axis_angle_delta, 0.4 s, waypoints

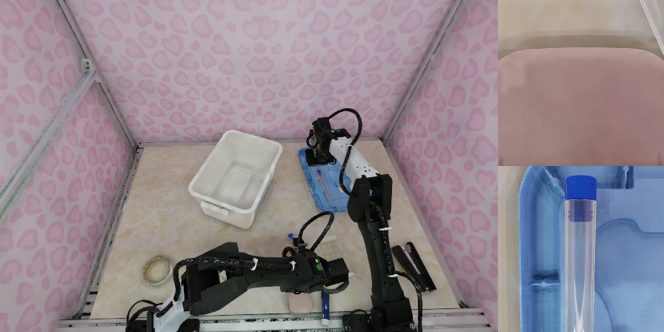R 578 -215 51, 35 4 -93, 12 -99 0, 13. L 136 -87 18, 29 1 -96, 1 -100 -1, 70. Camera -112 52 885, 63 0 -77, -2 -100 -2

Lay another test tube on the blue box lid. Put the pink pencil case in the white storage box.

right position: -0.2 0.2 -2.0; rotation: 0.70 0.71 0.07 0.8; gripper: 0.0
left rotation: 0.76 -0.06 0.65 0.4; gripper: 2.9
